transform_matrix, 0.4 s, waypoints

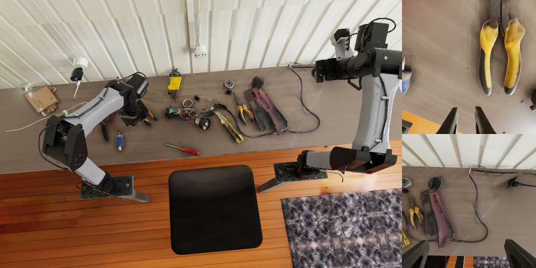R 278 -440 302, 48 1 -88, 2 -100 0, 92. L 251 252 70, -3 2 -100, 54 -84 -3, 22. Camera -148 14 1011, 32 -2 -95, -8 -100 -1
right matrix: 0.878 0.024 0.478 0.278 0.023 -1.000 0.008 -0.440 0.478 0.004 -0.878 0.302; gripper: 0.092
left matrix: 0.841 0.539 -0.035 0.251 0.540 -0.841 0.017 0.252 -0.020 -0.033 -0.999 0.070; gripper: 0.022

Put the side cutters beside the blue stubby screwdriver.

right matrix: 0.878 0.025 0.478 0.278 0.024 -1.000 0.008 -0.440 0.478 0.004 -0.878 0.302
left matrix: 0.775 0.632 -0.014 0.276 0.632 -0.775 0.005 0.245 -0.008 -0.013 -1.000 0.070; gripper: 0.031
